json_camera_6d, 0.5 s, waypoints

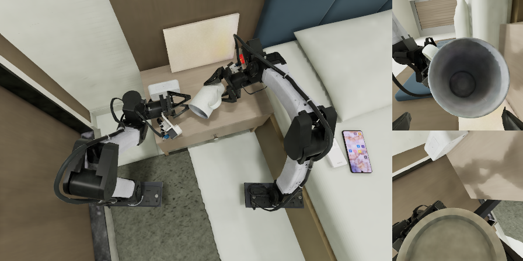R 60 -144 783, -82 25 51, 55 58 60, 76. L -33 -98 754, 97 -22 11, -7 21 98, 92. Camera 881, 0 -33 -95
{"right": {"position": [0.060, -0.144, 0.783], "rotation": [0.140, -0.775, 0.617, 0.550, 0.579, 0.602], "gripper": 0.076}, "left": {"position": [-0.033, -0.098, 0.754], "rotation": [0.241, 0.952, -0.186, -0.065, 0.207, 0.976], "gripper": 0.092}}

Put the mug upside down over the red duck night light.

{"right": {"position": [0.105, -0.205, 0.787], "rotation": [0.181, -0.910, 0.372, 0.664, 0.393, 0.636], "gripper": 0.035}, "left": {"position": [-0.070, -0.092, 0.756], "rotation": [0.345, 0.754, -0.559, 0.119, 0.555, 0.823], "gripper": 0.092}}
